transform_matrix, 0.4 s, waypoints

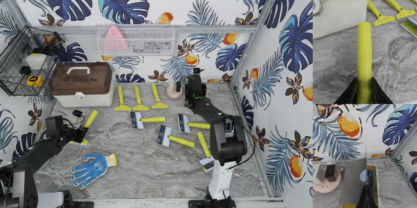R 564 -292 184, 87 -31 -39, -26 -95 18, 1. L 350 295 89, 70 -26 -66, -35 -94 0, 23. Camera -128 -61 883, 62 -1 -78, -1 -100 0
right matrix: 0.423 -0.258 0.869 0.564 0.052 -0.950 -0.308 -0.292 0.905 0.176 -0.388 0.184; gripper: 0.001
left matrix: 0.621 -0.352 0.700 0.350 -0.235 -0.936 -0.262 0.295 0.748 -0.002 -0.664 0.089; gripper: 0.023

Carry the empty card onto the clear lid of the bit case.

right matrix: 0.482 -0.319 0.816 0.571 0.095 -0.907 -0.411 -0.307 0.871 0.275 -0.407 0.142; gripper: 0.000
left matrix: 0.660 -0.256 0.707 0.365 -0.164 -0.967 -0.198 0.393 0.734 0.015 -0.679 0.055; gripper: 0.000
